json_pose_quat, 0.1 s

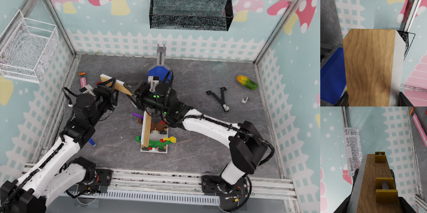R 291 132 289, 43 89 -13, -16 -6 -99, 56. L 315 191 282, 94 -31 -14, 17 6 98, 55. Camera -145 -12 944, 49 2 -87, 6 -100 1
{"right": {"position": [0.291, 0.132, 0.289], "rotation": [0.652, -0.721, 0.208, -0.110], "gripper": 0.056}, "left": {"position": [0.315, 0.191, 0.282], "rotation": [0.550, 0.589, 0.475, 0.353], "gripper": 0.055}}

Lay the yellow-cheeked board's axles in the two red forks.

{"right": {"gripper": 0.075}, "left": {"gripper": 0.014}}
